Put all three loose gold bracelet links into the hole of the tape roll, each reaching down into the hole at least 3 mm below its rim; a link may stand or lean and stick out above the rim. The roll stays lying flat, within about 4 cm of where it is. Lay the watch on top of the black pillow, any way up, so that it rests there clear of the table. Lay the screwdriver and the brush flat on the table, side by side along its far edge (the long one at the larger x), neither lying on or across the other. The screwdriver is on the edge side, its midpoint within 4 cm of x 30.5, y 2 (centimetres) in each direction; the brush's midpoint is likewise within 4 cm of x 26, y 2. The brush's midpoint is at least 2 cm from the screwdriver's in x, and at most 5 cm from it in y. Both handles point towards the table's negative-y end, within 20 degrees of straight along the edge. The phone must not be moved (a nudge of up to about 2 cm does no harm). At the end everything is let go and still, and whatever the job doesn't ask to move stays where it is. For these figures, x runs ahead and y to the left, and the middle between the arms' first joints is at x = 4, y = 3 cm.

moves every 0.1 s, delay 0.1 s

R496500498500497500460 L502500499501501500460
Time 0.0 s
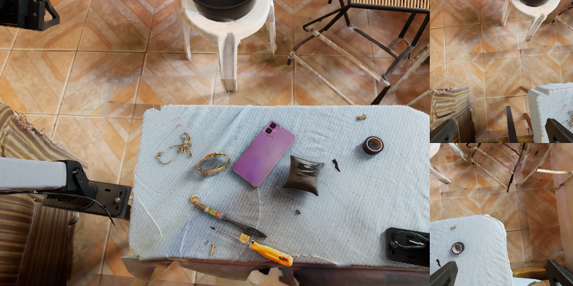C568 R627605323507588547599501484092 L406605359507587548598502483092

R493500495500495500460 L503500497502502501460
R477502486500485499460 L513504488504506502460
R462503476500476499474 L523505479507511503478
R442507465500464498483 L536510466511517504488
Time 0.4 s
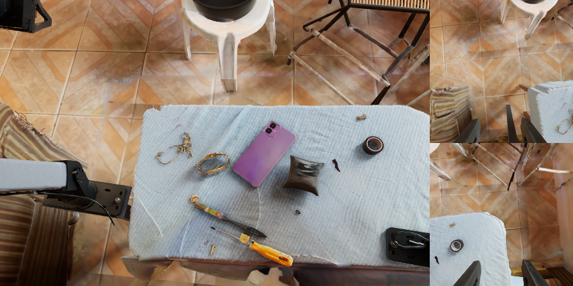C568 R627606323506589546599500486043 L407606359507588547598502481043

R429510457499456498500 L542514461514521504500
R423519455496452498500 L547523461513523504500
R424526457494451498500 L548528466512522503500
R426530460493451497500 L551532472511521501500
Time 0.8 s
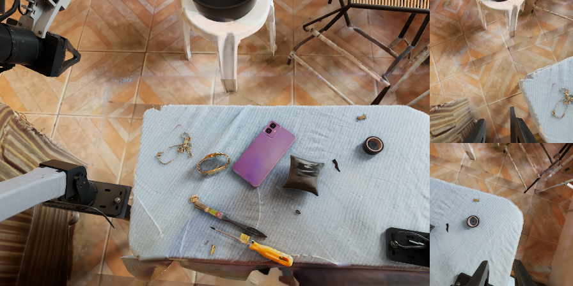C568 R605611312488589544595496532027 L425615342519585550588508453031

R427532462493451496500 L552534475511519500500
R428530463494452495500 L555533476512519498500
R430528466496453495500 L558531476512519496500
R430526471500453494500 L561529476512519494500
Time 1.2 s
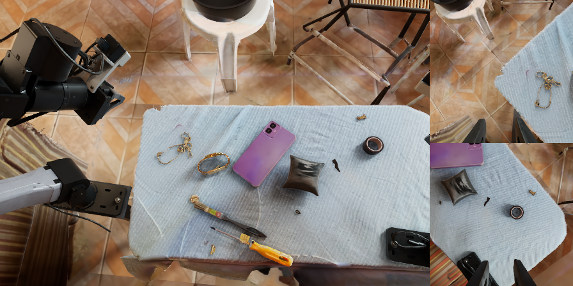C568 R579622299472593522561500579027 L444631328532583545567514427031

R429527475501453494500 L565528474512519492500
R427527476503453493500 L567527472511520491500
R426528477504453493500 L569528471510521491500
R425528475506452493500 L564529474508518492500
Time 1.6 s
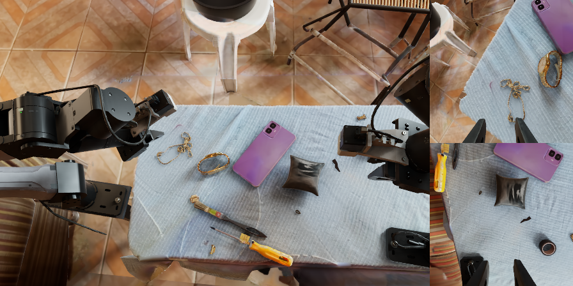C568 R555632287472596502511501599027 L463645315545580539542520411031

R425523475508451495500 L559528477507516493500
R423518475510450497500 L545530488506511495500
R421516476510449497500 L534531497505507497500
R423518474510448497500 L520524503504503498500
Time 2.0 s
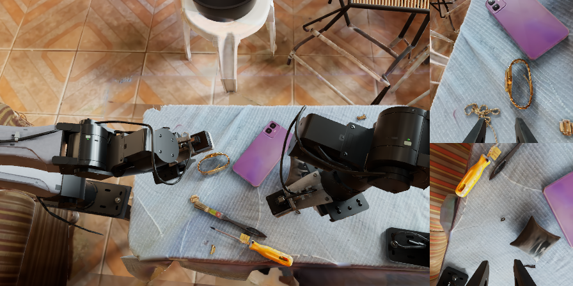C568 R531643276484598491459501591027 L477659307549581533525523406031

R425519473511447496500 L513514504503502499500
R428520472511447496500 L509502504503501497500
R430520471512448496500 L506499503502501497500
R441524474511454495500 L503499502
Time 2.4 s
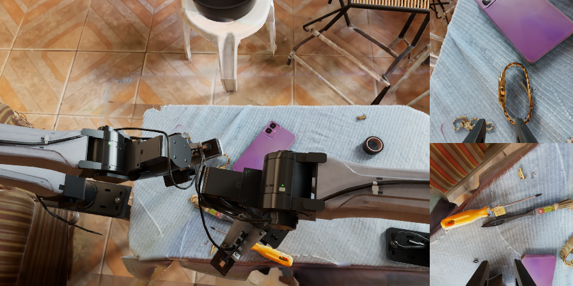C568 R503651266489599493418495558027 L480665307549581533523525406031

R453529476510459492500 L501500502
R475542484508471489500 L501500502
R490552491506481487500 L501500502
R508545497504489486500 L501500502
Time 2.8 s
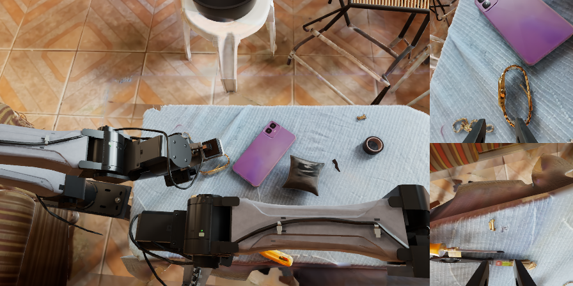C568 R483660258490599497404491525027 L481665307550580533522525406031

R510530500503494490500
R508511500502496494500
R506503500502498496500
R506502500502498496500
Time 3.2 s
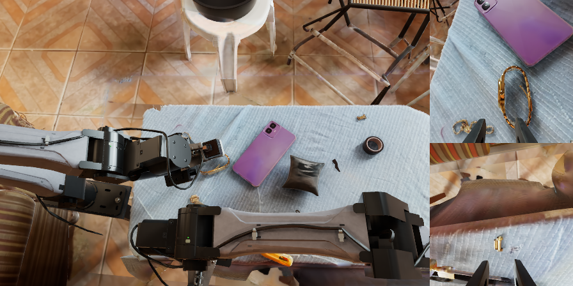C568 R484672257500600498402500518027 L481665307550580533522525406031

R506502500502498496500
R506502500502498496500
R506502500502498496500
R506502499501498496500
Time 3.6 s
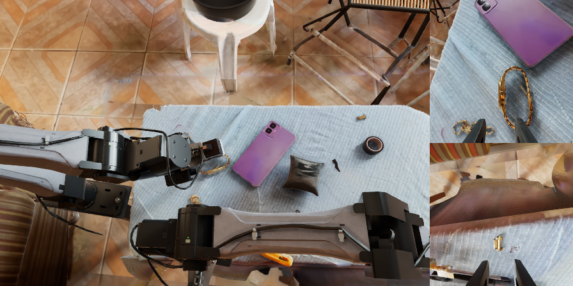C568 R484671257500600499402500518027 L481665307551580533522525406031

R507503499501499496500
R507502499500499497500
R505501499
R503501500
